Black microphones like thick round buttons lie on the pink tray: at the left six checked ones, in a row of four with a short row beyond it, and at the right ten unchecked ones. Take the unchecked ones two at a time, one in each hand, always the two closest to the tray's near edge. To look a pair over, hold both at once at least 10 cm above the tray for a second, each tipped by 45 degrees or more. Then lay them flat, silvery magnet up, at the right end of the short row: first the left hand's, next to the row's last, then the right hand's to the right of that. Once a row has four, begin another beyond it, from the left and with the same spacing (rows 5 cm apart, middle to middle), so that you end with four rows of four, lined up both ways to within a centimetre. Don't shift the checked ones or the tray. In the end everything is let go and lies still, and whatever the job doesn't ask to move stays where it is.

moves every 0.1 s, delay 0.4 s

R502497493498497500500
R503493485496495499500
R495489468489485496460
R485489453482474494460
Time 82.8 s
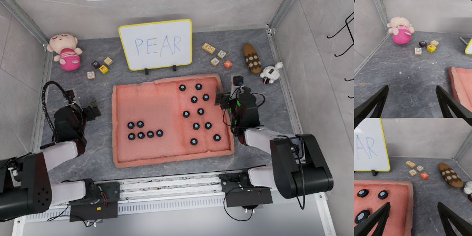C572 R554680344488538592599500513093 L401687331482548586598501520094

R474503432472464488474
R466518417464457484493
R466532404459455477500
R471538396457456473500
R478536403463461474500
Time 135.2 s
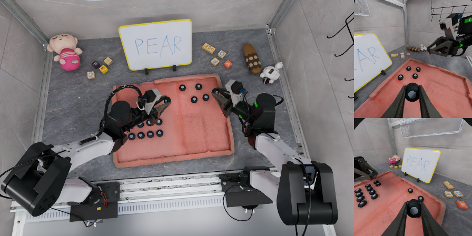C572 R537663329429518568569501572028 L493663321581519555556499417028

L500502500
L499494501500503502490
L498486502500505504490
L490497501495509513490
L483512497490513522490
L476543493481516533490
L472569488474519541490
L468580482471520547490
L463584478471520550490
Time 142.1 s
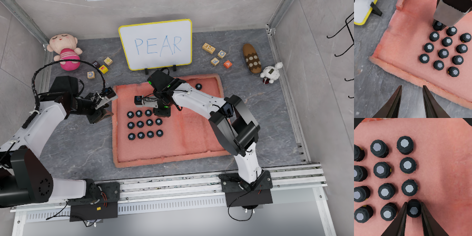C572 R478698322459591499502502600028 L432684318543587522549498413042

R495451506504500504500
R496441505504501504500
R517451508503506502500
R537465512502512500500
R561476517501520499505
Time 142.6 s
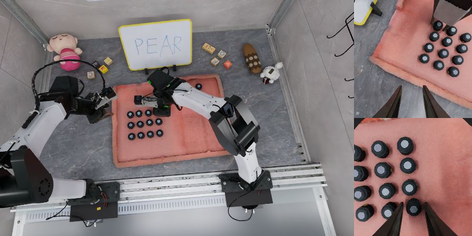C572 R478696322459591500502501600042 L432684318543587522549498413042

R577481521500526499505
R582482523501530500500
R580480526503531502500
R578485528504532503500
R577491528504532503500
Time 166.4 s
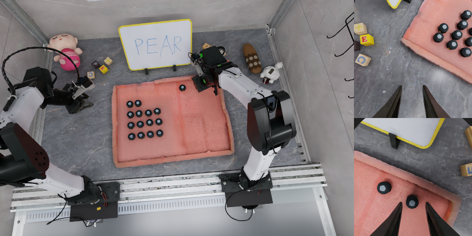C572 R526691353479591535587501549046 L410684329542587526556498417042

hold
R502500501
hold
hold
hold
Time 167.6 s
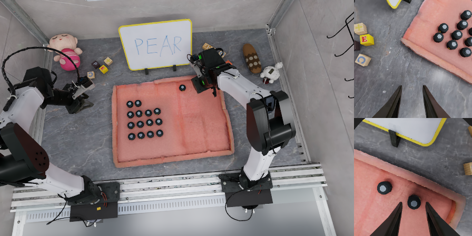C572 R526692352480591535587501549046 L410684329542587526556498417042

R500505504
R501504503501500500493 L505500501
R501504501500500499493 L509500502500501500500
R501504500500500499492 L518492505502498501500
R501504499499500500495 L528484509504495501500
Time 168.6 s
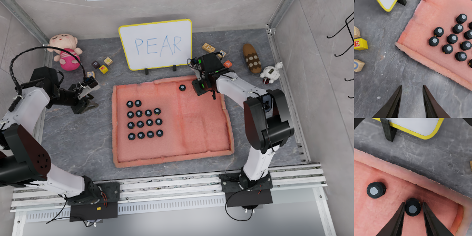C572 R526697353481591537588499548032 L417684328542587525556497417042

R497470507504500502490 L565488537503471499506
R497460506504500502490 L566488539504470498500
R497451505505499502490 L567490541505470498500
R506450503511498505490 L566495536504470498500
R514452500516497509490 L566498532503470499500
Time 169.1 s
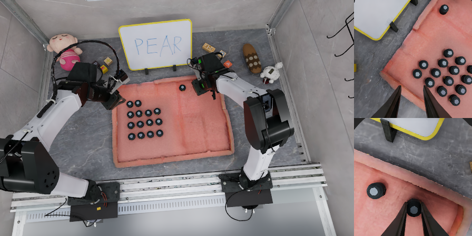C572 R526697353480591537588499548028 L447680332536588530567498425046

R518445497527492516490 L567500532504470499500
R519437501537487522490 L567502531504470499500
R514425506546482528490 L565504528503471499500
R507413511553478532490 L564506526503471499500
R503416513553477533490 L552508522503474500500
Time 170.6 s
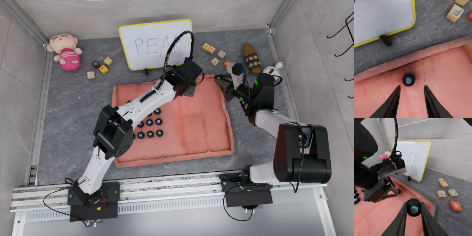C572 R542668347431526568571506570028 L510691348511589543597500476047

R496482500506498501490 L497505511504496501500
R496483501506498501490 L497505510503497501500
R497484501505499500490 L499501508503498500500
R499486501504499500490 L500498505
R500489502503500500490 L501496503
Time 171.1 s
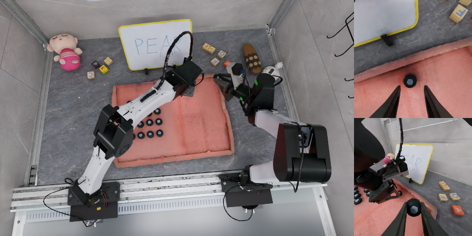C572 R540666346428522566569505573028 L509692349509589544598501478047

R500494502 L502497501
R501499502 L501498499
L501498499
L501498499
L501498499
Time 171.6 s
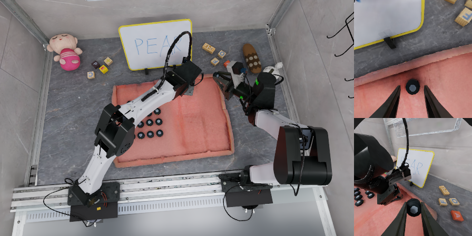C572 R539662346427519566567502574028 L508694351507588547598502481047

L501498499
L501498499
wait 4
L501504500
L501510499
L501516499
L500522499
L499521498
L499517499
L499514498498500500492
L498514498498500501492
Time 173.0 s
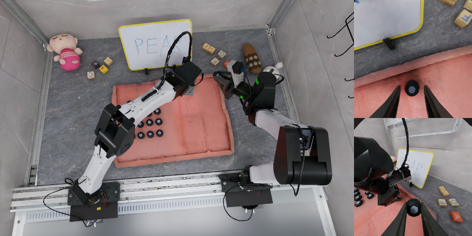C572 R539662347427518566567501574028 L508694352508587548598501481047

L498515496498500501491
L499515496
L498514496497500501482
L499509498498500501484
L499506499499500501491
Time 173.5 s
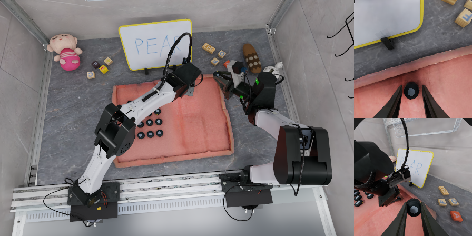C572 R539662347427519566567502574028 L509696352509587549598501481040

L499505498499500501493
L502485501501500499493
L504466505503500497493
L503456504503500497490
L503447504504500496490
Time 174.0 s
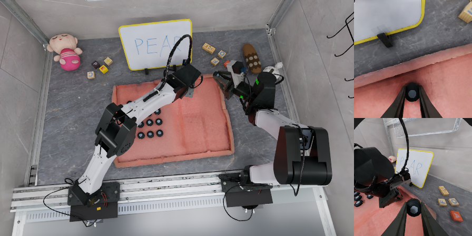C572 R539662347427519566568502574028 L509698351509587548598501481028

L497454499508504497490
L490462494512507497504
L485453491522515492500
L487436497533522486490
L491418506543526479490
L496405515550529473490
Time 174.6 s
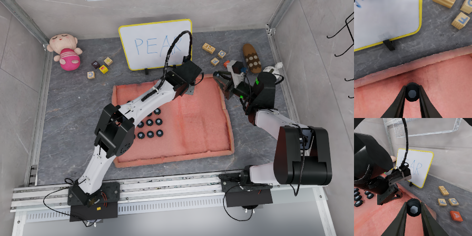C572 R539662347427519566568502574028 L508694351509587548598501480027

L498401516552530470504
L498402512552531469500
L500412507548531469490
L501420502544530469490
L505425498537526474490
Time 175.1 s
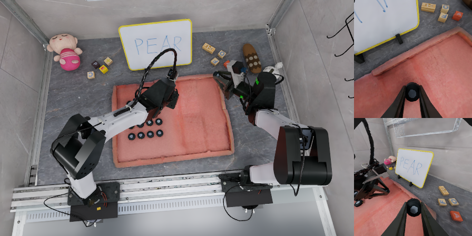C572 R539662347427519566568502574028 L495689342531572562590499457027

L508429496532521478504
L510443496525515486500
L507458497518509491490
L504469498513505495490
L501476499510503497490
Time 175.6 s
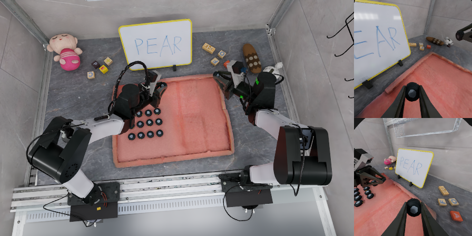C572 R539662347427519566568502574028 L488675344566531569574493433027

L501479499508502498504
L500481499507502498500
L500482499507501498490
L500482500507501498490
L500483500506501498490
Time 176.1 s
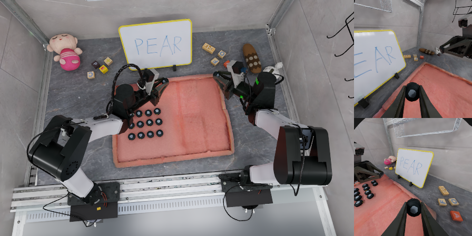C572 R539662347427519566568502574028 L491668344573517566567495426027

L500485500505501498504
L500488500504501499500
L500490500503500499490
L500492500
L500493500
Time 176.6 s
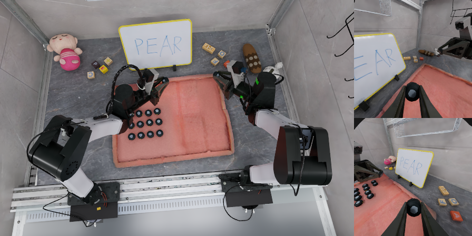C572 R539662347427519566568502574028 L491666344574514566567497425027

L500494500501500499504
L500497500
L500499500500500500490
hold
hold
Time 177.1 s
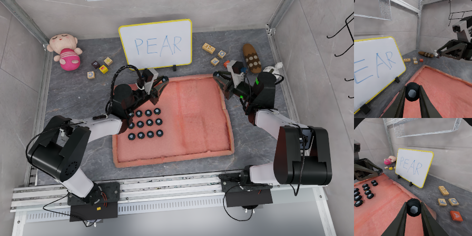C572 R539662347427519566568502574028 L491664344575512565566499425027

L499492500499502502504
L498482500499505504500
L490495497492509513490
L484511495486512521490
L477544489476515531490
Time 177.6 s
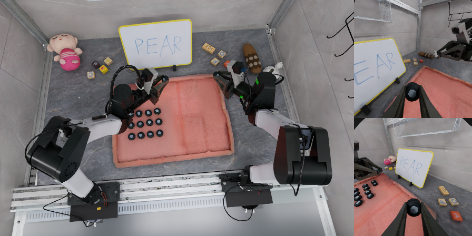C572 R539662347427519566568502574028 L491663344575511566566499425027

L475572482468518538504
L472583475465519544500
L468584470465519546490
L472582464468519544490
L474579460471519542504
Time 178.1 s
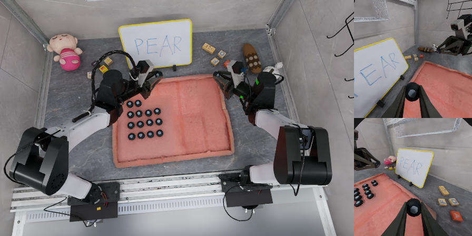C572 R539662347427519566568502574028 L484659345576529558559505419027

L473574461475514533500
L471567468480509525490
L479557475485505516490
L487548482489503510504
L492541485491502506500
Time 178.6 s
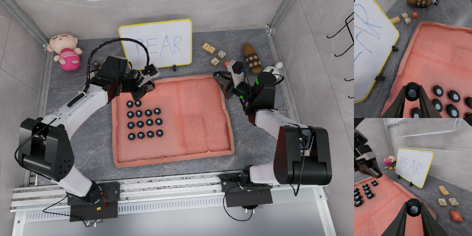C572 R539662347427519566568502574028 L476676342561572533542506409027

L495535487492501505490
L496527490493501504490
L497522492493500503490
L497520491493500503504
L497520490493500503500
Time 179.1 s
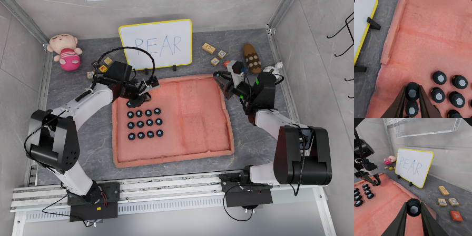C572 R539662347427519566568502574028 L471692336549585519533502406027

L497520490493500503490
L497520490493500503490
L497518490493500503490
L498513491495500502504
L498506494497500501500
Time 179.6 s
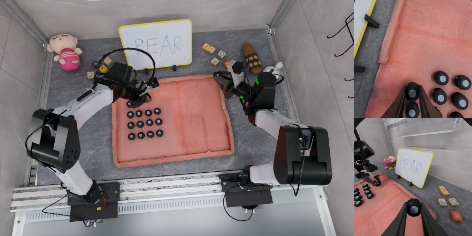C572 R539662347427519566568502574028 L470693336548585519533503406027

L499502497498500500490
hold
hold
L501499500500500500504
hold
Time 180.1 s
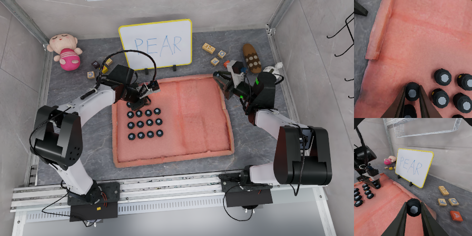C572 R539662347427519566568502574028 L469698334546588515533498406027

L501499501500500500490
hold
hold
hold
hold
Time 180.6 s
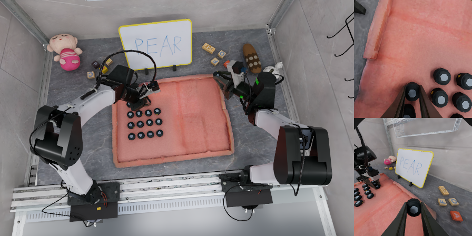C572 R539662347427519566568502574028 L469698333546588514533498406028

hold
R493492502501499497490 L500499501500500499516
R487485504502498495490 L500499501501500499516
R466501499495492487490 L502482506504500498512
R449521492488487481490 L504464511507500498500
R434536484482482473490 L503453510506500498500
R430547479479481468490 L501446507506500498500
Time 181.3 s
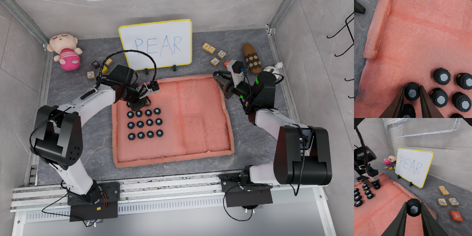C572 R539662347427519566567502574028 L469698333546588514533497406036

R432555476478481464490 L486456496503498497500
R435559473479481461490 L472469485500496496500
R439558471482480459490 L448477485501491495500
R442555471484480458490 L430481486502487494500
R452551471487482460490 L424484490504486494540
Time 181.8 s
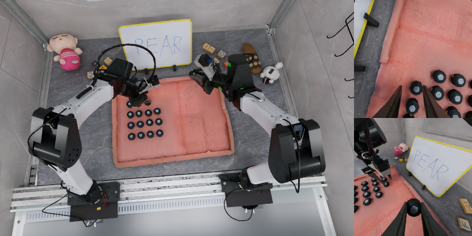C572 R513664347422543545549497587028 L470689336547587516533500406042

R461547472490483462490 L427485492507487493540
R484544475492488470490 L449490492506492494532
R499540480493492477490 L468494493506496495512
R513541481493496484490 L487499496504500497507
R514539485494497490490 L498504496502502499500
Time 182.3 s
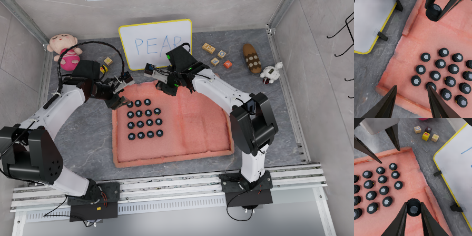C572 R480679342440578516521496598028 L445683333546585525551498414071

R511531488496498494490 L502502498502503499500
R509526491497498496490 L502501498502502499500
R505517495498498497490 L502501498
R504512496499498498490 L502501498
R504510495498498498490 L502501498
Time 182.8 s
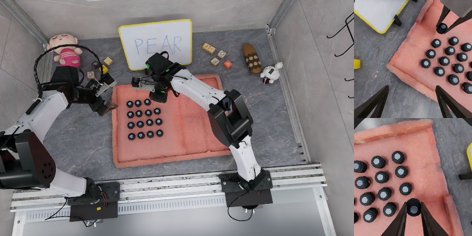C572 R475692336457590506513500599028 L432684332546584529558497418093

R504510495498498498490 L502501498
R504510495498498498490 L502501498
R504510494498498498490 L501499499
R504509495498498498490 L501498500
R504507496 L500497500
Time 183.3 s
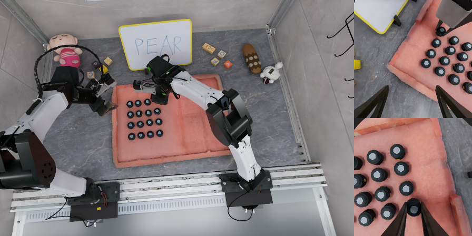C572 R476695336458590505513500599028 L432684332546584530557497418093

R502504497 L500497500
R501502497 L499497500
R501500498 L499498500
L499498500
L500498500
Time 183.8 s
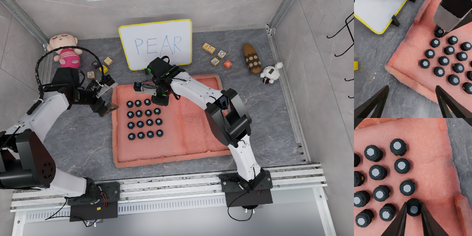C572 R477697335459591504511501599028 L433685331547583529556497417093

L500498500
L500498500
hold
hold
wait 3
R499499499500500500516
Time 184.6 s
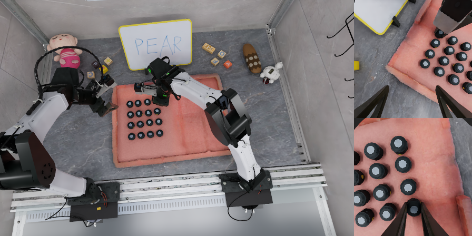C572 R477697334459591503511501599028 L433684331547583530556498417093

R499499499500500501516
R496480503502500502511
R494460507505500504500
R494448506505500504500
R496439506505501505500
R515450503504507506500
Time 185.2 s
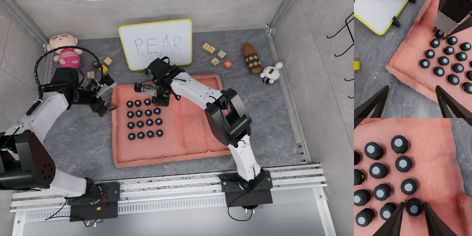C572 R477698334460591503511502599042 L433684331547583530556498417093

R532464500503513507500
R555473494503523511500
R564473496506531516500
R564468499511535520540
R557460507517536521540
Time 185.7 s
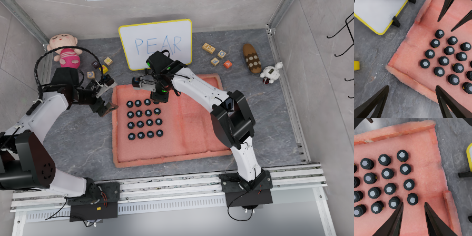C572 R479687334458590505512501599042 L433684331547583530556498417093

R537462515518529519531
R524468518516523515512
R505483516510513509506
R494495510504506505500
R492496509503503503500
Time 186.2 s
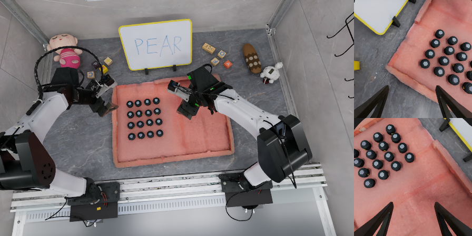C572 R508683324453585523547503588084 L433684331547583530556498417093

R493496509504503502500
R495494508504502502500
R495493508504502502500
R496494508504502502500
R496494507504502502500
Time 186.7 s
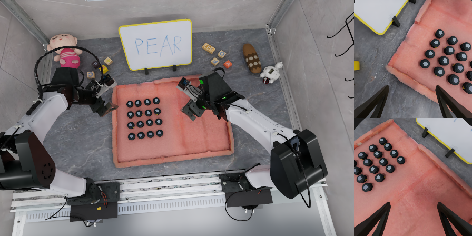C572 R512681326450580533558503582092 L433684331547583530556498417093

R497494506503502501500
R499496505502502500500
R500498503
R500498503
R500498502
